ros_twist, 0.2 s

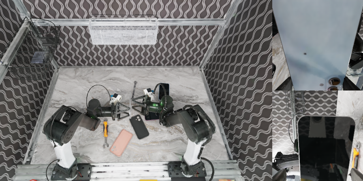R 322 -25 159, 18 98 0, 2 0 -100, 88. L 279 9 151, -1 -100 0, 0 0 100, 71. Camera -101 -9 935, 55 -3 -83, -2 -100 2

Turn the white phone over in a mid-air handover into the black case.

right_twist: {linear: {x: 0.000, y: 0.019, z: -0.001}, angular: {x: 0.00, y: 0.00, z: 0.00}}
right_gripper: {position: 0.089}
left_twist: {linear: {x: 0.000, y: 0.000, z: -0.002}, angular: {x: 0.00, y: 0.02, z: 0.00}}
left_gripper: {position: 0.058}
